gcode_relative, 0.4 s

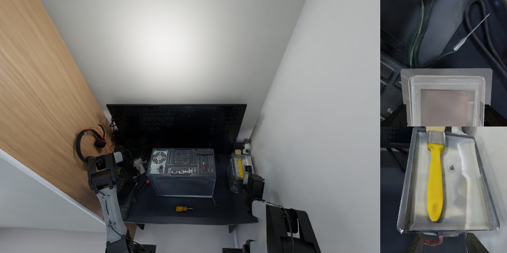R 334 -303 174, 75 -15 -64, -8 -99 13, 48. L 454 380 47, 24 -21 -95, -83 -55 -9, 77. Camera -44 -24 984, 70 4 -71, 4 -100 -2

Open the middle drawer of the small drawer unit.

T1 G91 G1 X-9.6 Y-5.6 Z-26.3 A0.8 B-0.4 C0.1 S51.5
T2 G91 G1 X0.0 Y0.0 Z0.0 A0.0 B0.0 C0.0 S70.4
